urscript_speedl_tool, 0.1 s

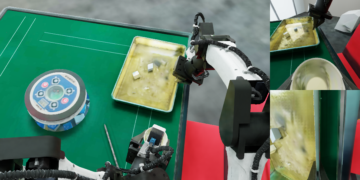R 157 684 462, -32 93 20, 89 36 -27, 3. L 64 637 227, 38 33 86, 91 2 -41, 65. Camera 720, 1 85 52, 100 -1 0

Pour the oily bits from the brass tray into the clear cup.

speedl(in_tool([0.096, -0.077, -0.123, 0.26, 0.56, -0.35]), a=5) # right
rq_move(255) # right
speedl(in_tool([0.000, 0.000, 0.000, 0.00, 0.00, 0.00]), a=5) # left
rq_move(118) # left
